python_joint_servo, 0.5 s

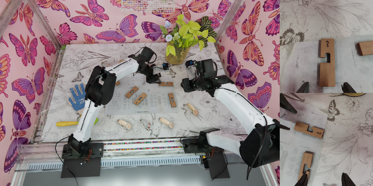R joints 11 66 48 -37 -2 -4, 295 -241 139, 54 15 -83, 26 -96 0, 46. L joints -38 137 111 -35 34 46, 385 -118 56, -4 -69 -72, -100 5 1, 45. Camera -130 30 825, 48 -3 -88, -4 -100 1
right.servo_j([0.196, 1.156, 0.835, -0.653, -0.030, -0.064])
right.gripper.move(0.046)
left.servo_j([-0.665, 2.396, 1.938, -0.610, 0.602, 0.799])
left.gripper.move(0.045)

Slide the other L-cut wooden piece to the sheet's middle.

right.servo_j([0.196, 1.156, 0.835, -0.653, -0.031, -0.064])
right.gripper.move(0.045)
left.servo_j([-0.666, 2.412, 1.934, -0.596, 0.605, 0.793])
left.gripper.move(0.046)
